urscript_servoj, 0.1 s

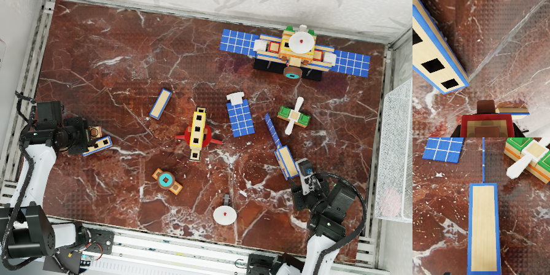R joints -20 63 32 -28 -33 -41, 270 -306 103, 61 36 -71, 51 -86 0, 47. L joints 13 88 54 -41 25 -95, 314 303 79, 33 -37 -87, 93 30 22, 31. Camera 126 -62 1361, 17 3 -98, 15 -99 0
servoj([-0.3557, 1.0968, 0.5623, -0.4806, -0.5768, -0.7183]) # right
rq_move(127) # right
servoj([0.2247, 1.5442, 0.9416, -0.7125, 0.4425, -1.6591]) # left
rq_move(172) # left

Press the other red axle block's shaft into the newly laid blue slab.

rq_move(126) # right
servoj([0.2833, 1.5131, 0.9289, -0.8433, 0.5005, -1.8236]) # left
rq_move(255) # left
